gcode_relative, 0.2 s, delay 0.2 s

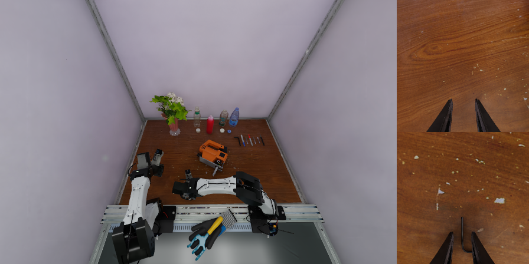R 130 127 22, 34 9 -94, 25 -97 0, 24. L 239 317 112, 55 -15 -82, -26 -97 0, 29. Camera -116 87 895, 63 -1 -78, -1 -100 1

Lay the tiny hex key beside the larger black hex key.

T1 G91 G1 X-0.5 Y-0.6 Z-0.6 A-0.3 B0.0 C-0.3 S13.4
T2 G91 G1 X0.0 Y0.0 Z0.0 A0.0 B0.0 C0.0 S30.1
